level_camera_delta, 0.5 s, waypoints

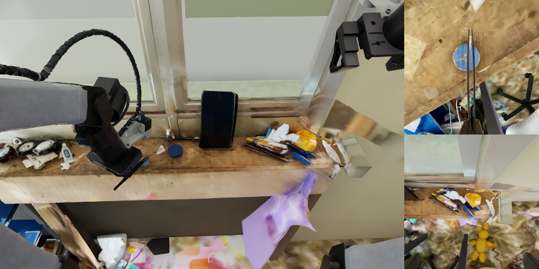R 267 233 371, 0 88 48, 100 -2 4, 93. L -174 504 343, 10 99 13, 87 -3 -49, 5. Camera 539, 0 73 68, 100 0 0

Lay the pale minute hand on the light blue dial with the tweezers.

R500500500500500500500 L474496517510555491498
